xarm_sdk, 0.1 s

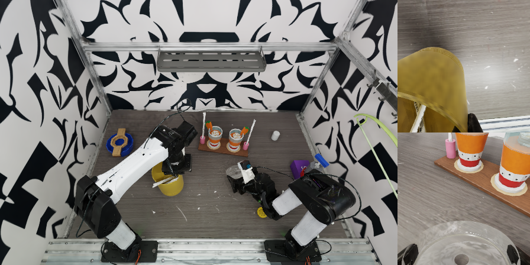R 305 -128 44, 80 45 -39, 50 -86 2, 86. L 235 117 180, 10 -9 -99, -4 -100 9, 4. Camera -151 59 883, 64 -1 -77, -1 -100 1
right.set_servo_cartesian([304.7, -128.4, 44.3, 176.5, -66.9, 33.3])
right.set_gripper_position(805)
left.set_servo_cartesian([235.5, 117.0, 180.2, 175.0, -5.8, -1.8])
left.set_gripper_position(39)

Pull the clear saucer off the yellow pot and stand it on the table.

right.set_servo_cartesian([300.1, -129.9, 35.4, 178.6, -65.4, 31.5])
right.set_gripper_position(704)
left.set_servo_cartesian([237.2, 121.4, 156.7, 177.4, -5.3, -1.0])
left.set_gripper_position(0)
